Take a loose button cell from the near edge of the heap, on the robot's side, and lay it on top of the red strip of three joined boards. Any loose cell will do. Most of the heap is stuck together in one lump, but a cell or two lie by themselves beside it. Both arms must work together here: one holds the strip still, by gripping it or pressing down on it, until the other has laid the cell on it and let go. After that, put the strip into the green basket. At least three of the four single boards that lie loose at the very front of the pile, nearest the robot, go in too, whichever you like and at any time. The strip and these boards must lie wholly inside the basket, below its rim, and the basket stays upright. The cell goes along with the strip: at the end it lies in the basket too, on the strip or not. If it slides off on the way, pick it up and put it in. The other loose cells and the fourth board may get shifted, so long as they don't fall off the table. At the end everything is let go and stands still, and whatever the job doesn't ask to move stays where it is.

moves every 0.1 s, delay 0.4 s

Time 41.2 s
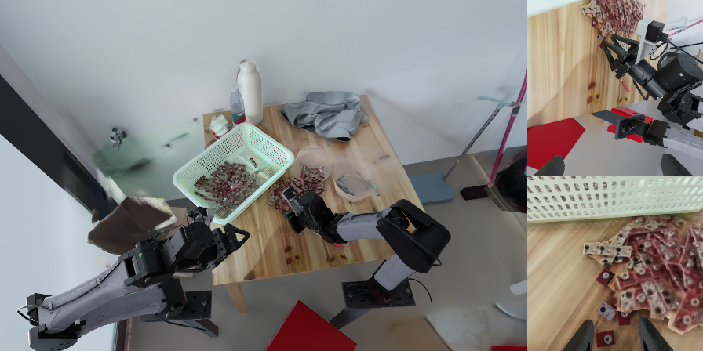C557 R521739367452566557575498566039 L484693322566562542561423518079

R500501492500496502500
R500501492500496501500
R500501492500496501500
R500501492500496501500
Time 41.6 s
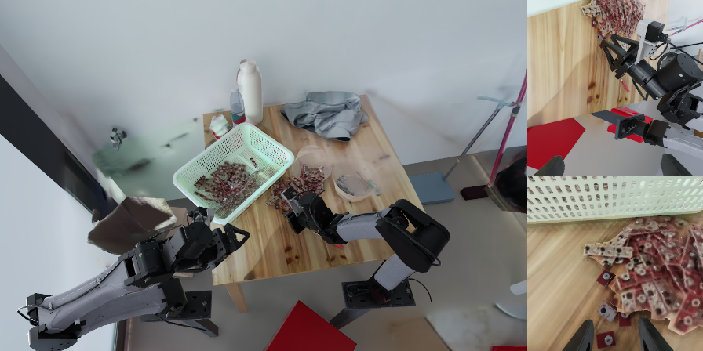C557 R520739367451566557575498566039 L484693322566562542561423518079

R500501492500496501500
R500501492500496501500
R500501492500496501500
R499500493500497502500
R498497496500498502500
R498495499
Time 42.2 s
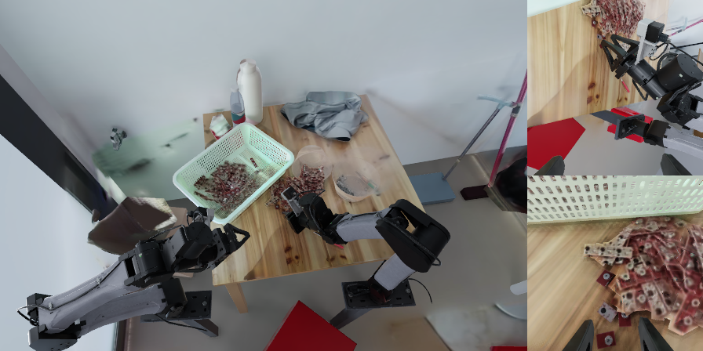C557 R520739367451566557575498566039 L484693322566562542561423518079

R498494500
R498494500
R498494500
R498494500
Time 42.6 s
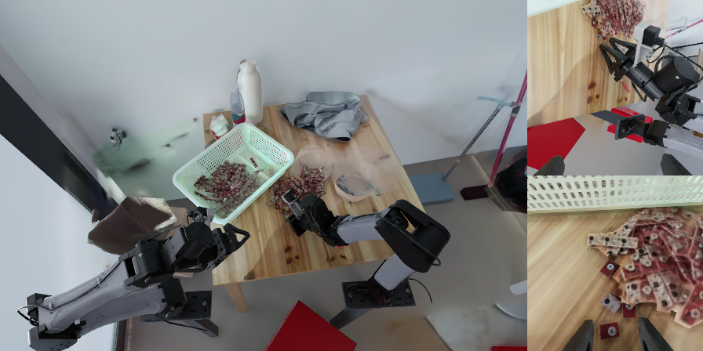C557 R521741365450567555574499568039 L484693322566562542561423518079

R498494500
R498494500
R498494500
R499494501
R499494501
R499495501
R499495501
R499495501
R499498500
R499501498500500500500
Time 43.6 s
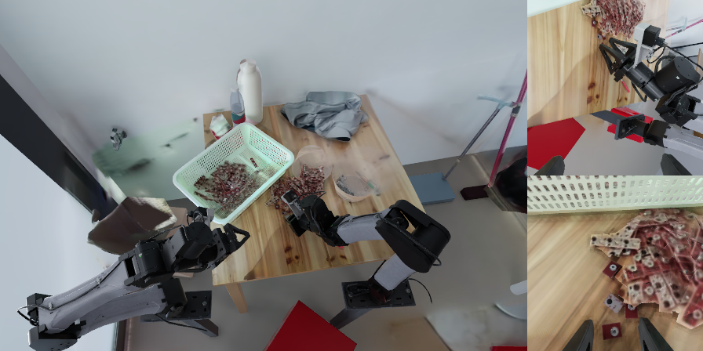C557 R521740365449566555573499568039 L484693322566562542561423518079

R500503497499500499500
R501505497
R502507498
R503508498498501498500
R504510498498501497500
R504511498498501497500
R505513498497501497500
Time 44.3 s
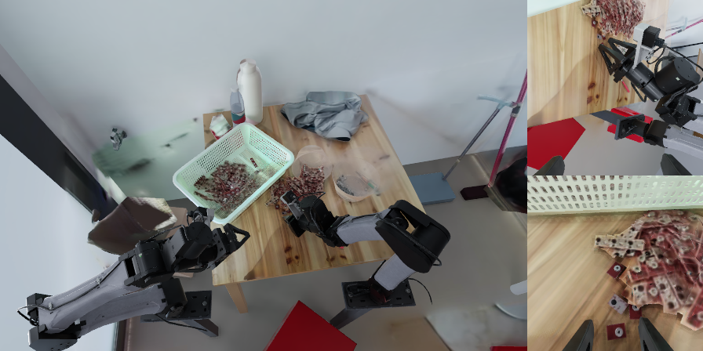C557 R520740364448566554572499569039 L484693322566562542561423518079

R505515498497501496500
R506516498496501496500
R506516497496501496500
R506516497496501496500
R506516497496501496500
R506517497496501496500
R506517497496501496500
R506518497496501495500
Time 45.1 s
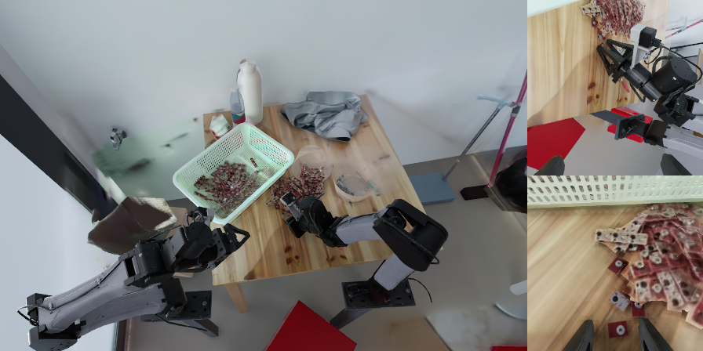C557 R520742364449568553572499569039 L484693322566562542561423518079

R500500500500500500500
R500500500
hold
hold
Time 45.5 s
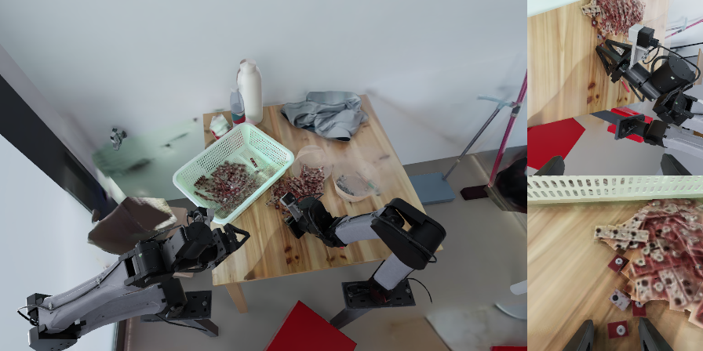C557 R520743364449568553572499569039 L484693322566562542561423518079

R501501500500500500495
R501501500500500500495
R501501500500500500492
R501501500500500500492
R500501500500500500492
R501501500500500500492
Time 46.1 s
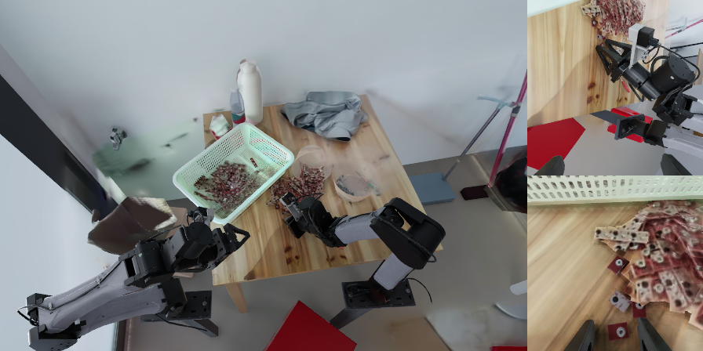C557 R520743364449568553572499569037 L484693322566562542561423518079

R501501500500500500492
R501501499500500499492
R501501500500500499492
R501501500500500499492
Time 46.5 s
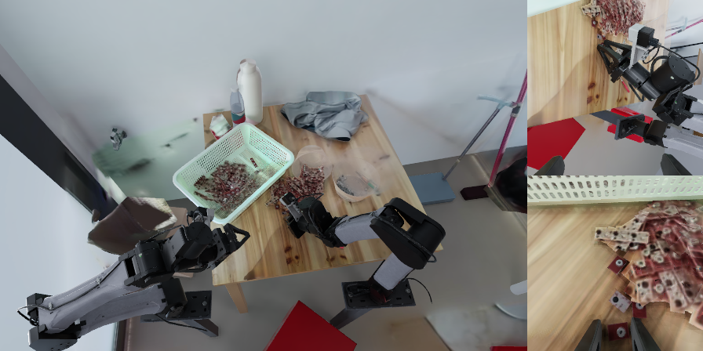C557 R520743364449568553572499569024 L484693322566562542561423518079

R501501500500500499495
R501501500500500499495
R501501500500500500506
hold
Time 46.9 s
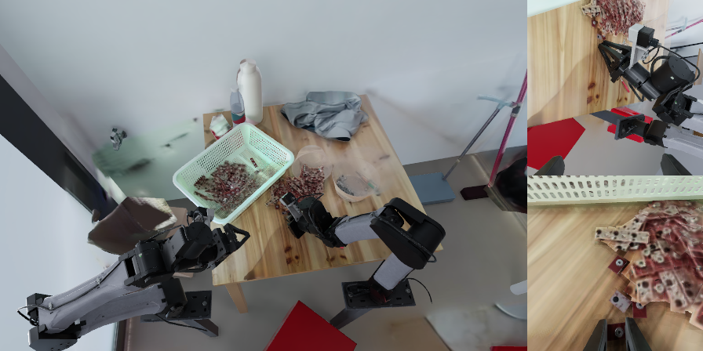C557 R520743364449568553572499569017 L484693322566562542561423518079

hold
hold
R502493498
R503486497
